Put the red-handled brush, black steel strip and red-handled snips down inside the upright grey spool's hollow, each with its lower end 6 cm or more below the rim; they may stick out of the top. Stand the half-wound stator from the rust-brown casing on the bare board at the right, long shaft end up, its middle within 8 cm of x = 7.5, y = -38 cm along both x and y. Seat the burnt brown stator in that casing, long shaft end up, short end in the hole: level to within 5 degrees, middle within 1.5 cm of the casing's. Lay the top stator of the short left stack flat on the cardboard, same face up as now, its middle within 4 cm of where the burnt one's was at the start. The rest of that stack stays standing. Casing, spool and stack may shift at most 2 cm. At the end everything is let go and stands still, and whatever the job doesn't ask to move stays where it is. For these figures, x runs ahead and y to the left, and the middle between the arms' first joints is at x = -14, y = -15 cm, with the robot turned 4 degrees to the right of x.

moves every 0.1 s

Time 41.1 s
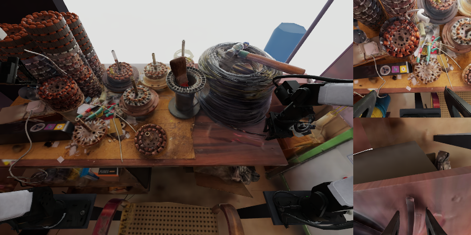C554 R599640327494600499484498401033 L397568329501588548600500499092

R499503500
hold
hold
hold
hold
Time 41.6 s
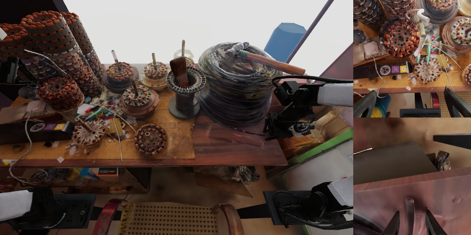C554 R599640327494600499484498401033 L397568329501588548600500499092

hold
R500501500500500501467
R500501500500500501467
R501501500500500500489
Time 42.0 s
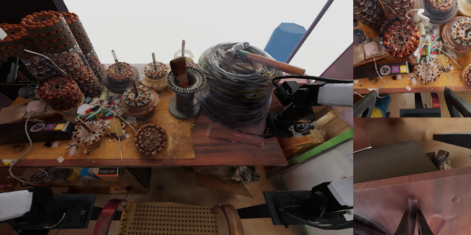C554 R598640327493600499485498401011 L397568329501588548600500499092

R501501500500500500489
R501501500500500500489
R502488496503496497490
R502475491507492494490
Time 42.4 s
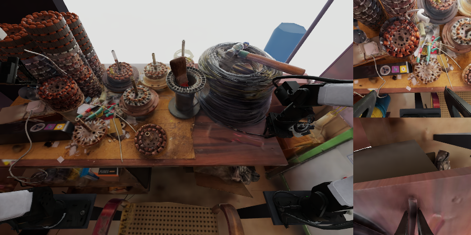C554 R599640326493600499487498401011 L397568329501588548600500499092

R503457488512487491490
R503444488517483489490
R500444492518481487490
R498449494518481486490
